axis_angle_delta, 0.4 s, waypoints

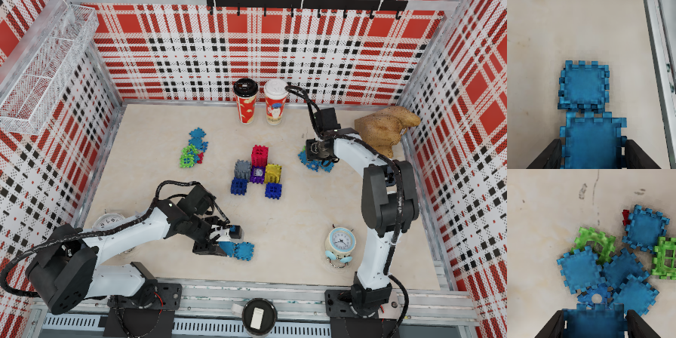R 467 -198 78, 47 6 -88, 10 -100 -1, 49. L 135 88 58, -7 -56 -82, -100 9 3, 49. Camera -169 -8 942, 54 2 -84, 4 -100 0

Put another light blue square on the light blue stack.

right position: 0.8 -0.4 1.6; rotation: 0.01 -0.89 -0.45 5.0; gripper: 3.7
left position: 0.1 -0.1 0.0; rotation: 0.99 0.13 0.10 0.3; gripper: 3.6
